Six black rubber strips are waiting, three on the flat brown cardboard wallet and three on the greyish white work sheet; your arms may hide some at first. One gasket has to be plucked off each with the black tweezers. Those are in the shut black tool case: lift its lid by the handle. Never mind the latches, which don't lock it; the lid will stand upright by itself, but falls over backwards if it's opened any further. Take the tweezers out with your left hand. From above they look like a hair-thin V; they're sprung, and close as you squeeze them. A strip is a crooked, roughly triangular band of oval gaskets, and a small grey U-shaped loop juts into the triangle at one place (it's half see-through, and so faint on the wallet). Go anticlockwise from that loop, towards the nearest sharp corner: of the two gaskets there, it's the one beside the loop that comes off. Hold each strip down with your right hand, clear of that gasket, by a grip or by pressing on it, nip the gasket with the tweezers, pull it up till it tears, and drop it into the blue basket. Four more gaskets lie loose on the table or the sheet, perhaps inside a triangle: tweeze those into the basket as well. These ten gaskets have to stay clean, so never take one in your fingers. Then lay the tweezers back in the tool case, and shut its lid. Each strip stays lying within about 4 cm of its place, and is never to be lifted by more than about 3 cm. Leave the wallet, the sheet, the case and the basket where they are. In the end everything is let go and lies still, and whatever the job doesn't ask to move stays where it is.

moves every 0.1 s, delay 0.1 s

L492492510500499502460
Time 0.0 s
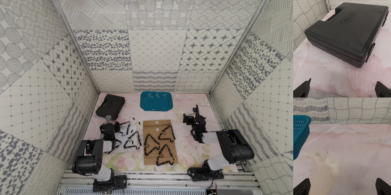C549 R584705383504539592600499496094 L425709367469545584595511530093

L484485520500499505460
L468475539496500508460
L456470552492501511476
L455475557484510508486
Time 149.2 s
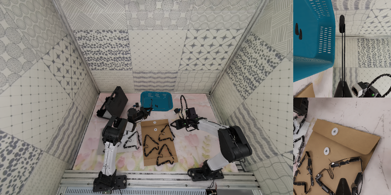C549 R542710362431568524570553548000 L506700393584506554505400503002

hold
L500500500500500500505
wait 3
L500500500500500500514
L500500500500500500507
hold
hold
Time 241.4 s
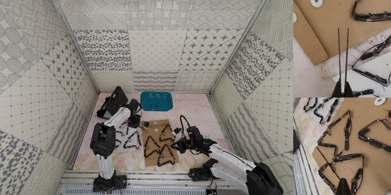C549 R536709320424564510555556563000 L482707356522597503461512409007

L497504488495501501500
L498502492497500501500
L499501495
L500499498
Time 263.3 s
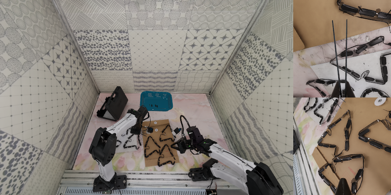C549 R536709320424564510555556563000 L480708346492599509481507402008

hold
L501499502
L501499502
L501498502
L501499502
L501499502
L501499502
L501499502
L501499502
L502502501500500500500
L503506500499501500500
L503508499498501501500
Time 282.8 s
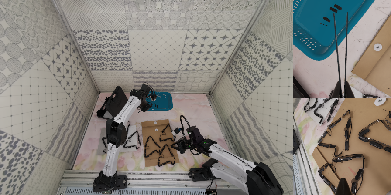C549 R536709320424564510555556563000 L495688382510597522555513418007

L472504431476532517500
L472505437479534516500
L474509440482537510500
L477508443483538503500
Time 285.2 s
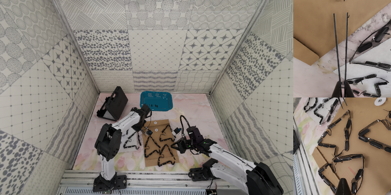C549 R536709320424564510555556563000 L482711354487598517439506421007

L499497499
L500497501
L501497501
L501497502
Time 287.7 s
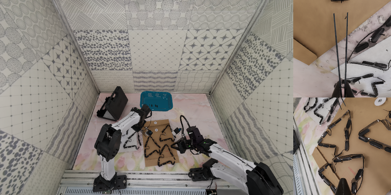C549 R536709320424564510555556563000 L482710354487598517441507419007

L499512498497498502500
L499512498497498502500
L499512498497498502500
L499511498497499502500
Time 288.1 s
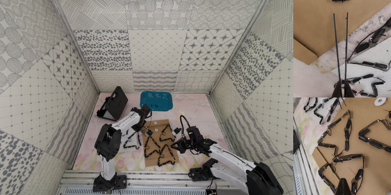C549 R536709320424564510555556563000 L482711354487598517442506419007

L499508498
L499504499
hold
hold
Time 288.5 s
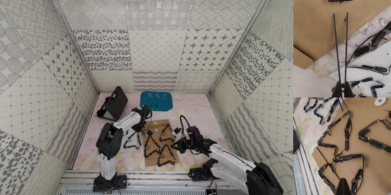C549 R536709320424564510555556563000 L482713353486598515442504418007

hold
L499501499499502500500
L500501499499504500500
L500501499499504500500
L500501499499503500500
hold
L500502499
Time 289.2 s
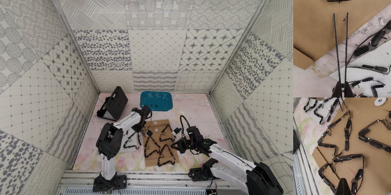C549 R536709320424564510555556563000 L482713353486598515441504419007

L500503499
L500503499
L500503499499500501500
L499503498
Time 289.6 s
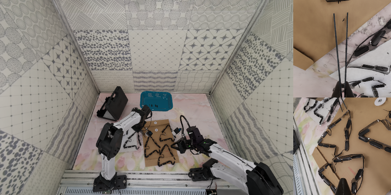C549 R536709320424564510555556563000 L482713353486598515440504420007

L499503499
hold
hold
hold
hold
hold
hold
L500501499
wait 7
L499501499
hold
hold
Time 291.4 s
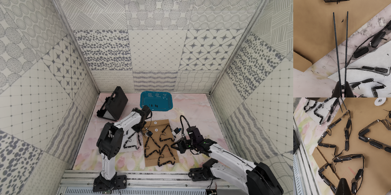C549 R536709320424564510555556563000 L481714353485598514441502419007

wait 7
L501500501500498500500
L501500501500497500500
L500500501501496499500
hold
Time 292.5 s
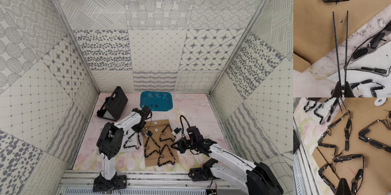C549 R536709320424564510555556563000 L481714353485598513442502418007

hold
hold
hold
hold
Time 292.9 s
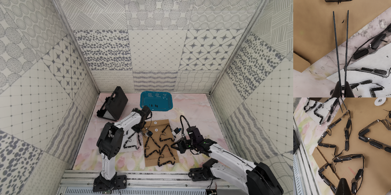C549 R536709320424564510555556563000 L482715353485598514443503418007

L501500500
L501500500500499500495
L500500500500499500495
hold
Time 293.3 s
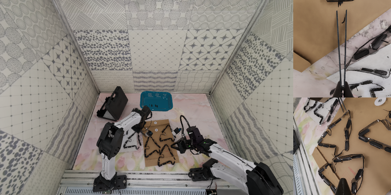C549 R536709320424564510555556563000 L482715353485598514444503417004

hold
hold
L500500500500500500507
hold
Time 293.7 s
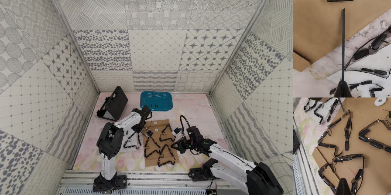C549 R536709320424564510555556563000 L482715353485598514444503417002

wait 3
L499500500500499500500
L499500501500498500500
L498500501500497500500
L498500501500497500500
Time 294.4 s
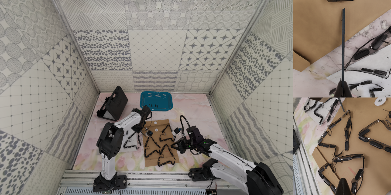C549 R536709320424564510555556563000 L482715353485598514445503416002

L497500501500497500500
L497500502500496500500
L497500501
L497500501
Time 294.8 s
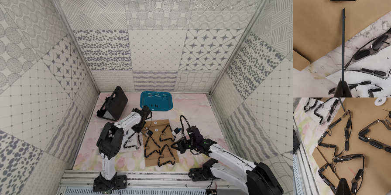C549 R536709320424564510555556563000 L481715353485598514448504415002

L498500501
L498501501
L498500501
hold
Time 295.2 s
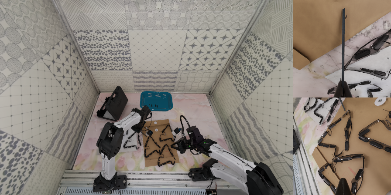C549 R536709320424564510555556563000 L481715353485598514449504414002

hold
hold
hold
hold
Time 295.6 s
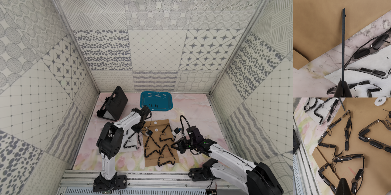C549 R536709320424564510555556563000 L481715353484598513449503414002

hold
L500500501
L499501501
L498501501
L498501501500499500500
L498502501
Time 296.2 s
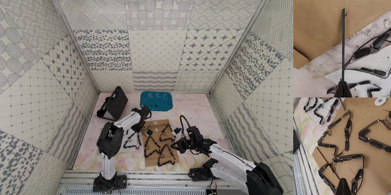C549 R536709320424564510555556563000 L480715354484598513449503414002

L499502500
L498502501
L498502501500499500500
L497502501
L497502501
L498502501
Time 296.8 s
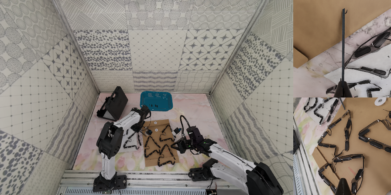C549 R536709320424564510555556563000 L480715354484598513450503413002

L499502500
hold
L499502500
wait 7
L500502500499500500500
hold
hold
L500502500
hold
hold
hold
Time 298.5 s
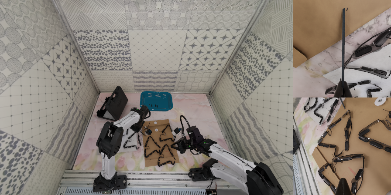C549 R536709320424564510555556563000 L479715354484598512451503413002

hold
hold
hold
hold
L500499499
L499499500500499501500
hold
L498499500
L498499500
L498499500
L498499500
L498499500
L498499500
L498499500
L498499500
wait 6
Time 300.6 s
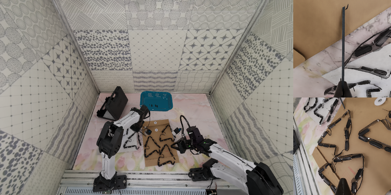C549 R536709320424564509555556562000 L478716354484598511451502413002

hold
R499497506498503499500
R499494511495507498500
R497494519489514496500
R497494525484520494500
R497499529480524492500
R497503529477527491500
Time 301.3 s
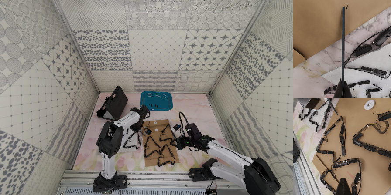C549 R535707327428568512565561546000 L478716354484598511451502413002

R497506529476529490500
R498507529476530490500
R497508530476532490500
R497508530477533490500
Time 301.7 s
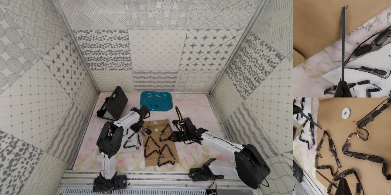C549 R533710337438577512578561512000 L478716354483598511451502413002

R496508532478534491500
R496507534479535492500
R496507537481537492500
R496507538483537492500
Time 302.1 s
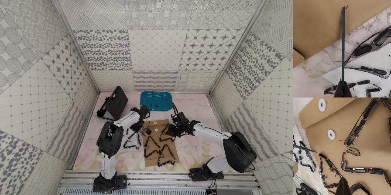C549 R531712349447584514580554474000 L478716354483598511451502413002

R497509538484538491500
R500512539485538491500
R502517538487539490500
R504520536488539489500
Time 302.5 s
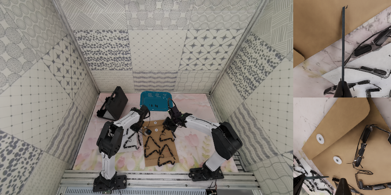C549 R529714362458589518568544441000 L478716354483598511451502413002

R506524532489538488500
R507525530491536488500
R510525520492529489500
R511524512494523490500
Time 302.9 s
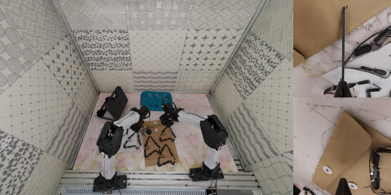C549 R529721373471593521547533418000 L478716354483598511451502413002

R511517504495515492500
R508510501497509493500
R506505500498505495500
R505504500499503495500
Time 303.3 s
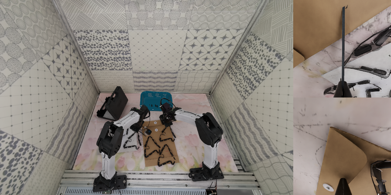C549 R531725374477595521539529413000 L478716354483598511451502413002

R505505499499502495500
R505505499499502495500
R505505499499501496500
R504503499
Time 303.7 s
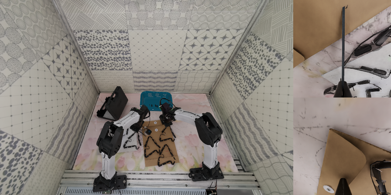C549 R531725374480596520539527412000 L478716354483598511451502413002

R503502499
R501500500
hold
hold
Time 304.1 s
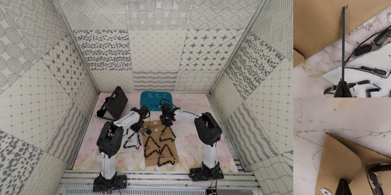C549 R532726373481596520539526412000 L478716354483598511451502413002

hold
R500503500
R500506499499500499500
R500507499
R500508498
R500504499
R499503499
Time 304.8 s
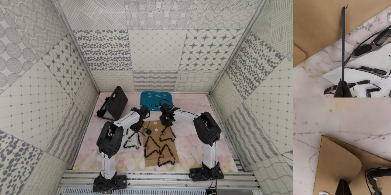C549 R533727373482597519539525411000 L478716354483598511451502413002

R499503499
R499503499
R499503499
R500503499
R500503499
R501503499
R501503498
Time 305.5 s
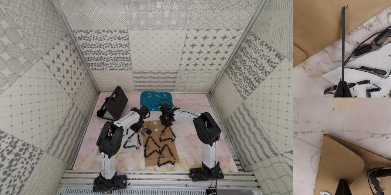C549 R532727374482596520539526412000 L478716354483598511451502413002

R501503497
R502503497
R502503497
R502503497
R502504497498500499500
R502505497
R502505497
R502505497
R502505497
R502505497
R502505497
R502505497
R502505497
R502505497
R502505497
R502505497
R502505497
R502505497
R502504497
R502504497 L501500500
R502504497 L502500500
R502504497 L503500499
R502504497 L503500499
R502504497 L503500499500501500500
R502504497 L504500499
R502504497 L504500499
R502504497 L504500499
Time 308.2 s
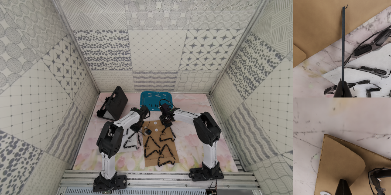C549 R532727374482596520539526412000 L478716354483598512451502413002

R502504497 L503500499
R502504497 L503500499
R502504497 L503501498
R502504497 L502501498
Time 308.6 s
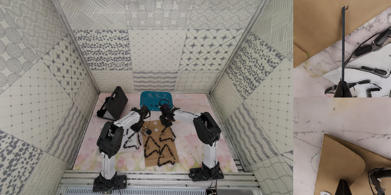C549 R532727374482596520539526412000 L479716354483598512451502413002

R502504497
R502504497
R502504497
R502504497
R502504497
R502504497
R502504497
R502504497
R502504497
R502504497 L499502500
R502504497 L499502500
R502504497 L498502500
R502504497 L498503500
R502504497 L498503500499499500500
R502504497 L497503500
R502504497 L497503500
R502504497 L497503501
R502504497 L497503501
R502504497 L497503500
R502504497 L498503500
R502504497 L498503500
R502504497 L498503500
R502504497 L499503500
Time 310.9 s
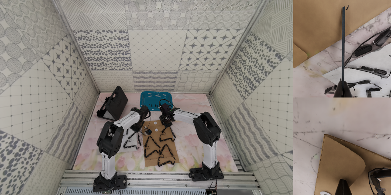C549 R532727374482596520539526412000 L478716354483598512451502413002

R502504497 L500503499
R502504497 L500503499
R502504497 L500503499
R502504497 L500502499
R502504497 L500502499
R502504497 L500502499
R502504497 L500502499
R502504497
R502504497
R502504497
R502504497
R502504497
R502504497
R502504497 L500500499499502500500
R502504497
R502504497 L500500499499503501500
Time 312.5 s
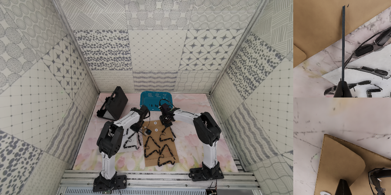C549 R532727374482596520539526412000 L478716355483598512451502413002

R502504497 L500500499499503501500
R502504497 L500500498499503501500
R502504497
R502504497 L499499498
